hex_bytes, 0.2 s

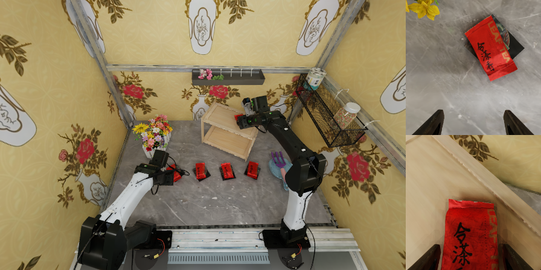R 226 652 641, -22 73 64, 95 0 32, 66. L -192 783 360, -1 95 33, 100 0 1, 67. Camera 883, 0 77 64, 100 0 0

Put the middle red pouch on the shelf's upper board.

8587FB7918017F4801423800800800800800800430
